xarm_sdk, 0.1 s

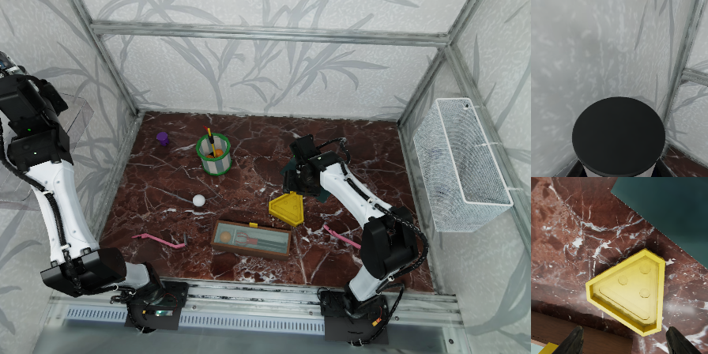R 322 -116 130, 21 22 -95, 2 -98 -22, 61. L 352 530 493, 75 64 -15, 65 -76 0, 41. Camera -139 -43 972, 51 3 -86, 6 -100 0
right.set_servo_cartesian([322.2, -116.4, 130.3, -167.3, -12.0, -1.3])
right.set_gripper_position(573)
left.set_servo_cartesian([352.0, 529.9, 493.4, -178.2, -81.4, 38.6])
left.set_gripper_position(386)

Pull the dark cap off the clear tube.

right.set_servo_cartesian([318.2, -91.7, 156.4, -156.3, -3.3, -2.3])
right.set_gripper_position(577)
left.set_servo_cartesian([346.5, 482.4, 517.6, -146.4, -78.8, 2.1])
left.set_gripper_position(0)
